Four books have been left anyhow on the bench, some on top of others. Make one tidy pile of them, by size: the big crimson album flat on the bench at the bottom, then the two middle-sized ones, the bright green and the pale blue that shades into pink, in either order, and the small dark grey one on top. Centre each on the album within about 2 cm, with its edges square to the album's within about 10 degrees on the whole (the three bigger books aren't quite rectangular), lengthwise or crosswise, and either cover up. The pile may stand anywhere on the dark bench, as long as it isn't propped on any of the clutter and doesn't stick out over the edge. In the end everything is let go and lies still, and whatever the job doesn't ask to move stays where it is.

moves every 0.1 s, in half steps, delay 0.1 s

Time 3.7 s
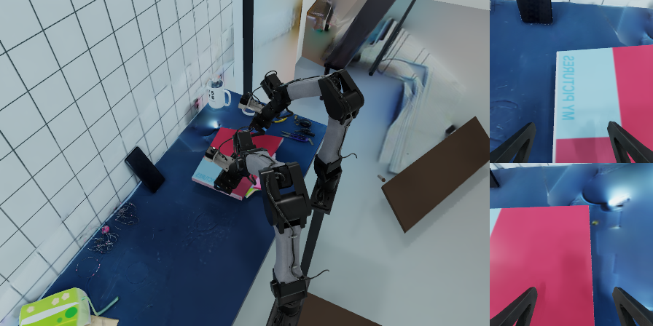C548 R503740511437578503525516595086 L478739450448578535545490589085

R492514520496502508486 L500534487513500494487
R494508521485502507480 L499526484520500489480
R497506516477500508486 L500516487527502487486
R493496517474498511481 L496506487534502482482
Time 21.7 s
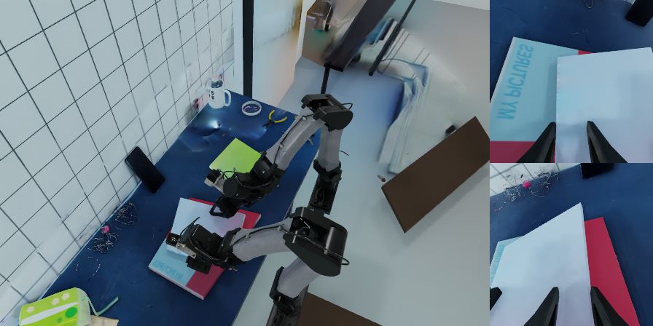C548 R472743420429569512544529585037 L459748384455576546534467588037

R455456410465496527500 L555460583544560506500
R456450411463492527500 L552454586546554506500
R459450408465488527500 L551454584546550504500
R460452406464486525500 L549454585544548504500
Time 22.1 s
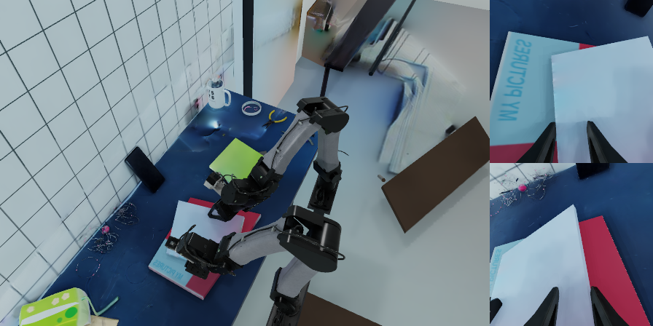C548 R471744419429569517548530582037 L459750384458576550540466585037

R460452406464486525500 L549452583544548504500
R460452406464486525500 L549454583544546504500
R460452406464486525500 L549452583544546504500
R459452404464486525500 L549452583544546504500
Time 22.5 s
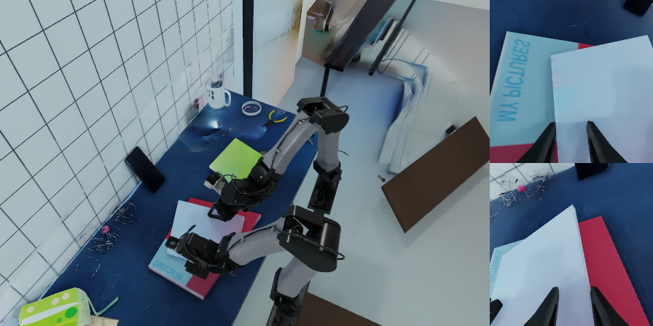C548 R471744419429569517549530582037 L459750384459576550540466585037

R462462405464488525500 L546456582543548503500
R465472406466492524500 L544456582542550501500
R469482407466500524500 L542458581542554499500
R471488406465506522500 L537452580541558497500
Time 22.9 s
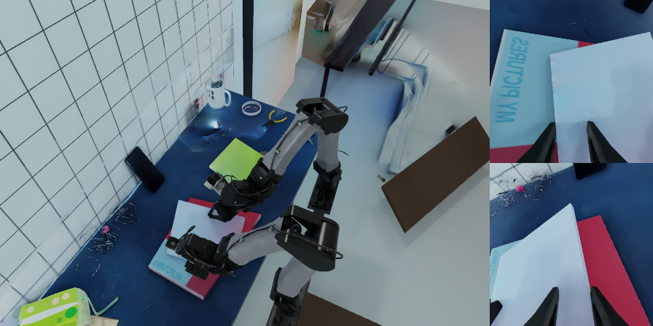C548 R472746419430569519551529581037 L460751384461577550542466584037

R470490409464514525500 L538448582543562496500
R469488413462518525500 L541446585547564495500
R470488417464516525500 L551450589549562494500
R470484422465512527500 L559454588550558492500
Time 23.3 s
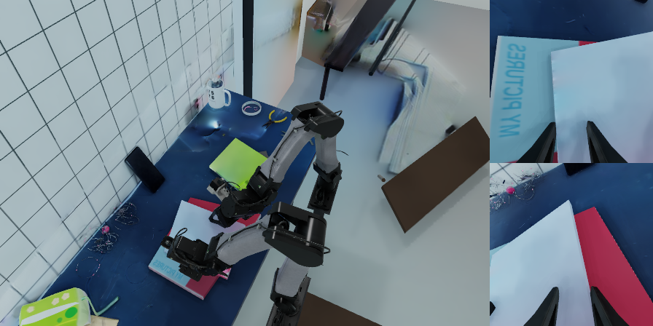C548 R473750418432568527559529575037 L456752384466578552549468581037

R463478420463506529500 L561458587551552494500
R456472420462502532500 L559462583549548496500
R454474418462498532500 L565468580549544494500
R454474420465496533500 L570476578547540490500
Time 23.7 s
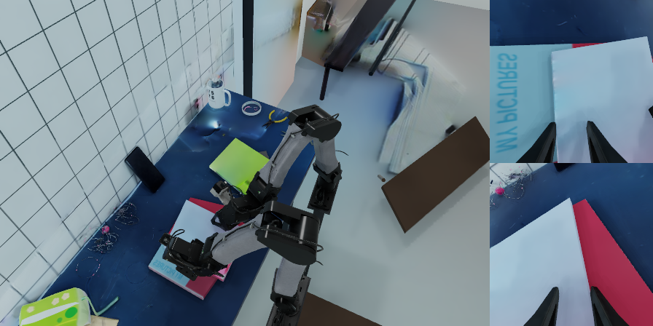C548 R474753418434569530563529572037 L455752385468577555555468577037

R455478422465494533500 L575480574547538489500
R457484422466494530500 L579486573546538485500
R459484421466494530500 L581486572545538483500
R459484423465494528500 L582486570544538481500
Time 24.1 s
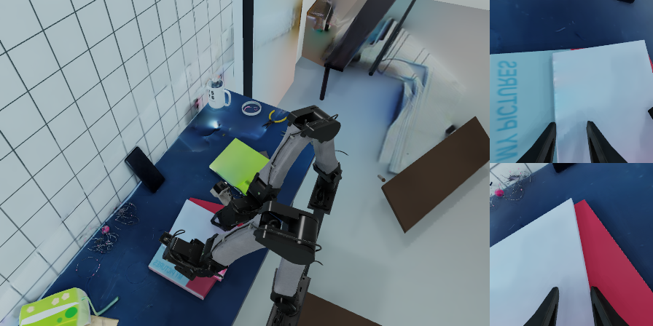C548 R474753418433567531563530572037 L454752386466575556557469576037

R461482422463492529500 L584484569544538481500
R461484420463492527500 L586484568542538480500
R461484422463492527500 L586484568542538480500
R461484422463492527500 L586484568542538480500
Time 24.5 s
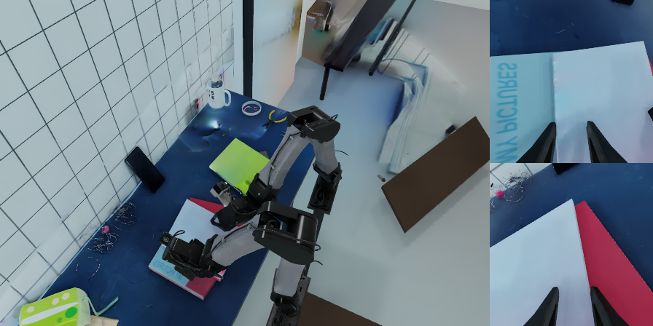C548 R474753418433567531563530572037 L454752386466575557557468576037

R461484420463492527500 L586484568542538480500
R461484422463492527500 L586486568542538480500
R483504455480496515509 L566486554534532487509
R504524488497500503509 L545488540525524494509
R519530513507504496523 L525482525518516503523
R534536537519506487519 L504478507509508509518
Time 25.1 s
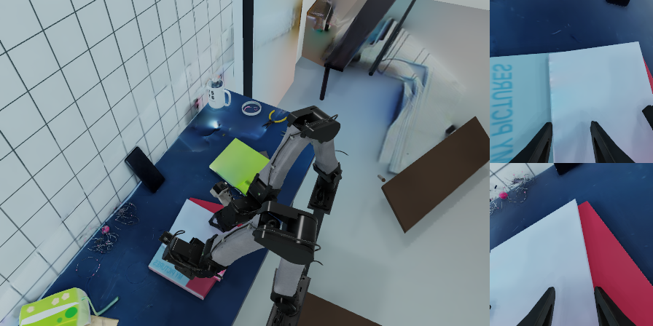C548 R473752417431566530562532572050 L455752387467573559558466574049

R525510532516506492511 L502464506507508508511
R515484527511506496500 L502450506507508508500
R512460523510508499505 L503428509507508508500
R506436519509508501500 L503412509508508510500
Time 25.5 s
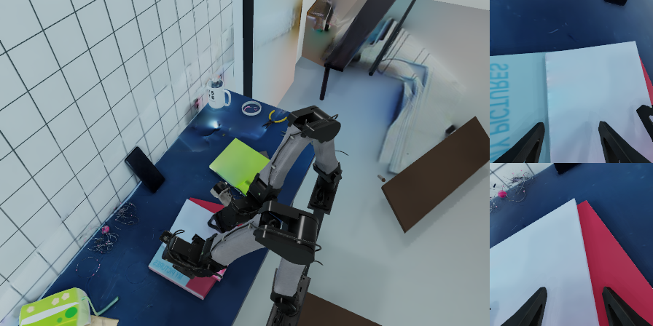C548 R474751418433567531563529572066 L455749387468574560558465574064

R509428528508506499506 L514412523507508508507
R518434547511504494500 L526420534505506503507
R549472585514504485505 L534436569504506505507
R569504612516502478500 L534446596503504509500
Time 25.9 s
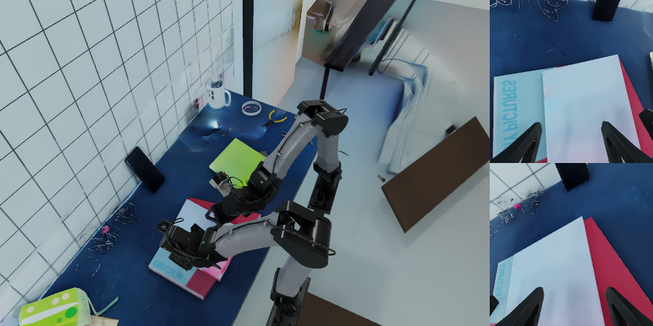C548 R474739419431566530562533572072 L455739390466573559560468573071

R581524635513500477500 L539468622501502510500
R583532641511498477500 L537480635501498508500
R578530640510496480500 L531476644504496511500
R575524635508492480500 L524476648504494513500
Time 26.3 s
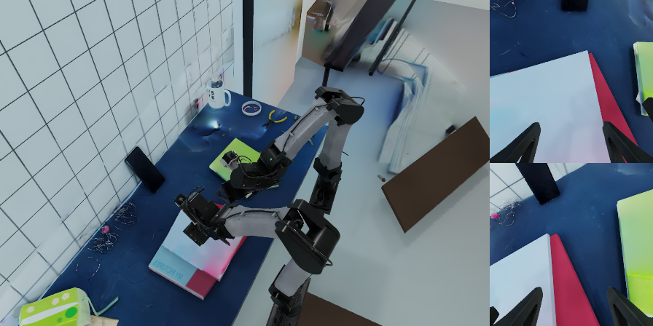C548 R485737442437570534567526570074 L466739412471577556566474570074

R577528630506490481500 L522474649507492515500
R578530626506488479500 L522470649508492516500
R578534620504486475500 L527478645504492513500
R578536615504484473500 L531486637499492511500
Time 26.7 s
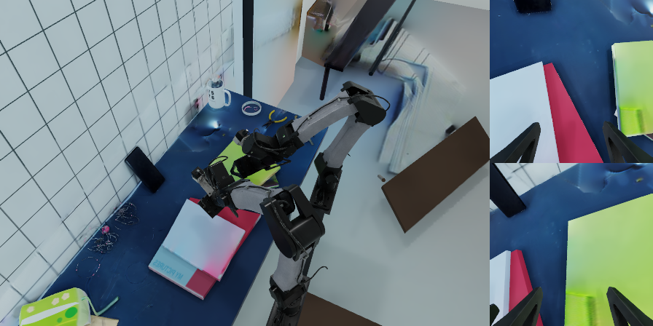C548 R494737464441572536570523568074 L473740433469579554569479570074

R575534610503482476500 L533490637499492509500
R569532606501480478500 L535494632498494507500
R555524589503480482500 L532494614498494507500
R539518573501478485500 L527496594497496505500
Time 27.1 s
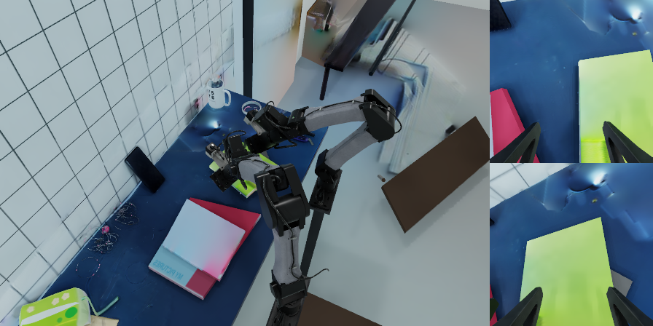C548 R506736490447575540573517566074 L481740460465578551570486570074

R522514539501478489500 L517494558
R506510517500480494500 L508496531
R496508499499484496500 L501496508
R495510497499488496500 L499496503
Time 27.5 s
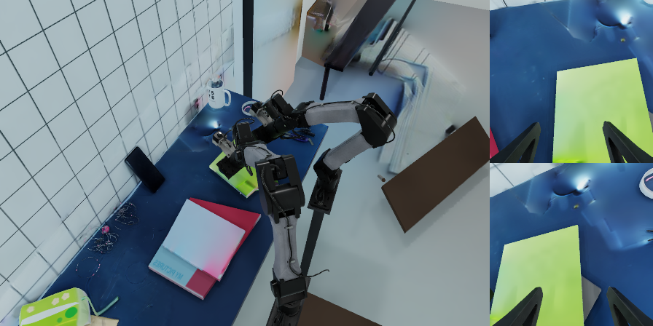C548 R509736496447576537569514571074 L483740467462578549570489571074

R497510497499492496500 L501496504
R497510499 L502496506
R498510501 L503494508
R498510501 L503494508
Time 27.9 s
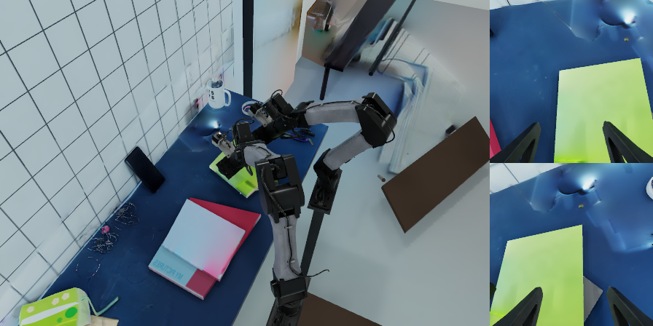C548 R509736496446576536567513573074 L483740467462579548569489572074

R500508500 L503494508
L502496506
L502496506
L502496506
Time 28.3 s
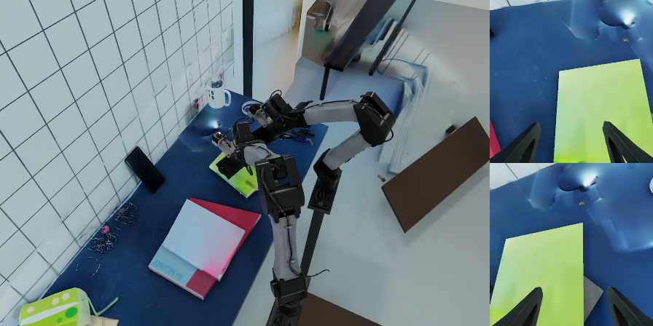C548 R509737495447577535567513573074 L483740467462579549569489572074

L502496506
L502498506
L502498506
L502496506
L501496504
L499498503
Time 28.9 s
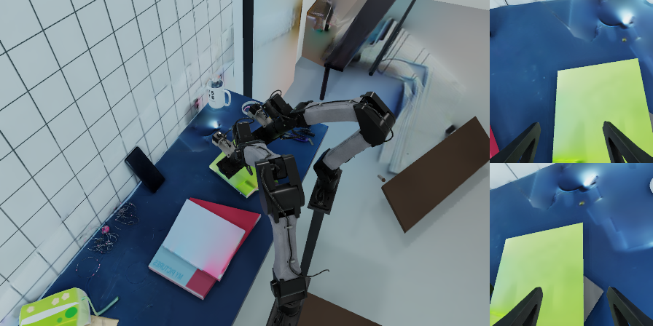C548 R509738495447577535567513573074 L483740468463579549569488571074

hold
hold
hold
hold
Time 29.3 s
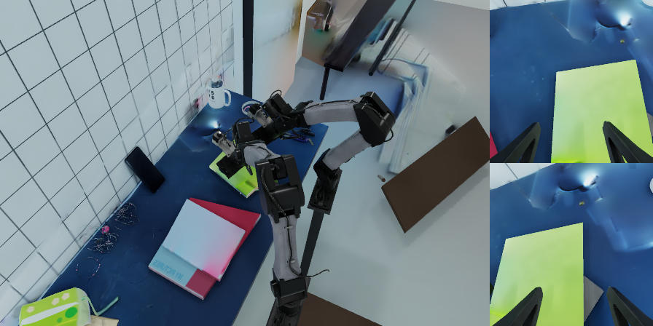C548 R509738495447577535567513573074 L483739468463578550569487571074

hold
R501514497501502502500 L501518496
R503528495503504501500 L501534491502502499500
R504546488503506501500 L502554487
R511566482502508499500 L502574480501504497500
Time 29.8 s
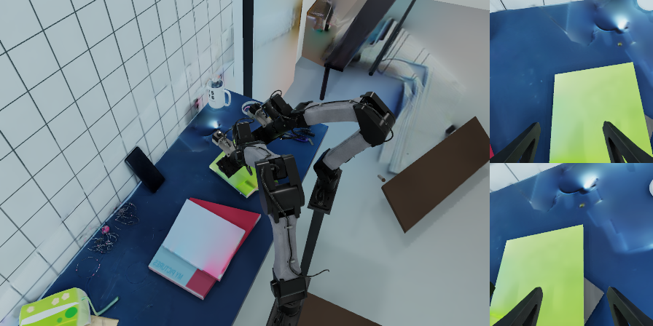C548 R508739495446576535567514573074 L484741468463577552570486570074

R513566483502508499500 L501568483
R509556491504510501500 L496560489504504501500
R507540502502510506490 L492546490506502498490
R506534504499508509490 L491538491507502496490
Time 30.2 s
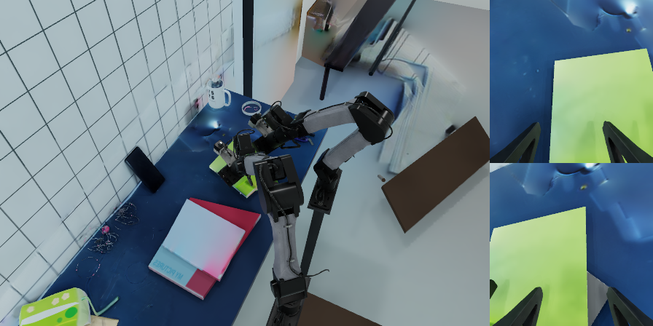C548 R510747492447577535567514573072 L484749467465577554570484569072

R511528509494506513481 L488530489509502491481
R511526507490504514487 L489528487513502487486
R511524503485500518482 L491528484515502482482
R507524496479496520488 L494524483518502479488
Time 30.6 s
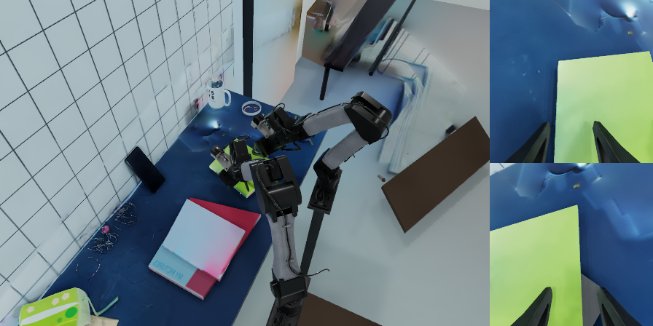C548 R511750495444575535569519570050 L482752466467574558570477568049

R505524490481494519489 L500524487516502480490
R501522483482492516495 L504522492515502482495
R499524477489492510500 L509522495509502489500
R499526477492492507500 L511528494504502492500
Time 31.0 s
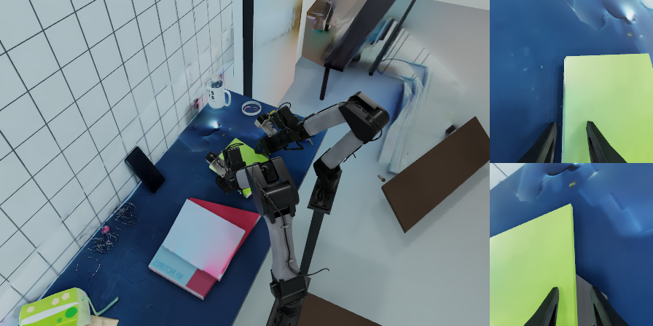C548 R511752496438573529568531567037 L481754465474571565567465565036

R501530472492494503500 L514536491497502492500
R503534470492496501500 L520542491495502491500
R504534467491496499500 L527544491493504492500
R505536465491496497500 L532550489491506491500
